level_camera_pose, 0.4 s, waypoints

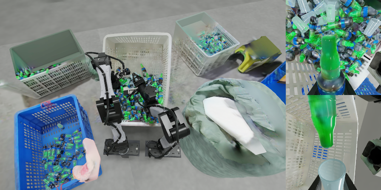R -39 750 568, -49 -9 87, -14 -98 -17, 29. L -145 783 516, 25 96 11, 45 -1 -89, 30. Camera 1304, 2 87 50, 100 -2 0
R490687392451491587486402483029 L464696379525596511545499411030

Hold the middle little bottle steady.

R490689392451493587486402484000 L464696379526596512545499411000
